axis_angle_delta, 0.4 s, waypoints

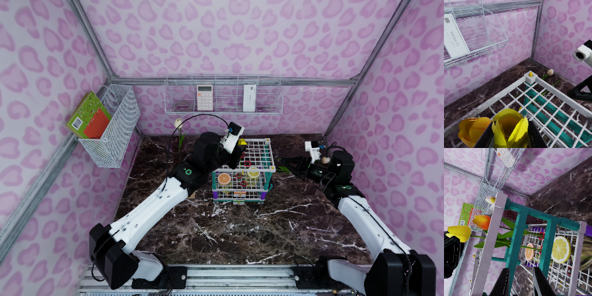R 345 -177 279, 56 81 -18, 21 -35 -91, 22. L 360 -3 362, 68 -68 -28, -70 -71 0, 27. Camera -81 59 886, 63 1 -77, 0 -100 -1

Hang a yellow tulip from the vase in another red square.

right position: 0.0 0.1 0.0; rotation: -0.68 -0.64 0.37 0.8
left position: 0.0 -0.1 -1.5; rotation: 0.35 0.91 0.24 0.3; gripper: 2.2
